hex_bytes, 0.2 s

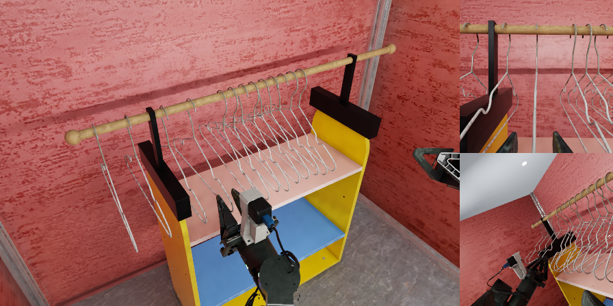R 349 367 496, -91 -37 15, -5 48 88, 70. L -19 429 467, -45 -41 79, 87 -2 49, 30. Camera 952, -2 57 82, 100 3 0

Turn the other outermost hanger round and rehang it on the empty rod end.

75294E82F5AF8C85C7AFF8467C967F8268057F8AD0
